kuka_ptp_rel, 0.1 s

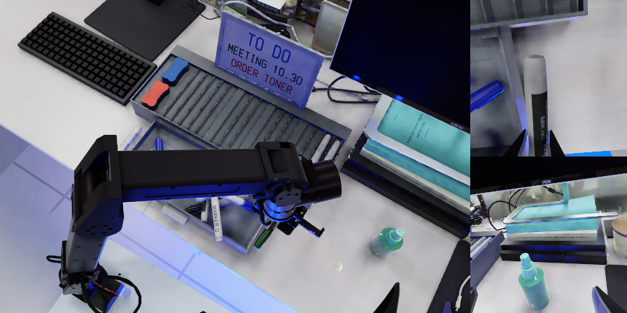R joints 12 1 1 -2 1 10, 241 -256 164, 98 19 -8, 18 -97 -17, 88. L joints -49 111 95 -66 -7 -40, 276 16 98, 10 -3 -99, -16 -99 1, 14. Camera 25 -26 867, 38 21 -90, 48 -88 0

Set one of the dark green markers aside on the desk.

L: PTP_REL {A1 -0.02, A2 0.46, A3 -1.18, A4 1.88, A5 -0.07, A6 -0.65}
L: GRIP(0.0)
